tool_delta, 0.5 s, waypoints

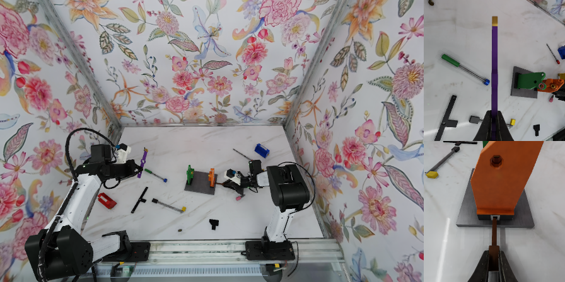R 74 875 423, -85 50 15, 16 0 99, 11. L -330 711 418, 43 75 50, 86 -51 0, 6. Camera 901, 0 77 64, 100 0 0

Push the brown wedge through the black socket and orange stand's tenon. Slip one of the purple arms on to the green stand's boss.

R501500503500499500489 L500500500500500500494
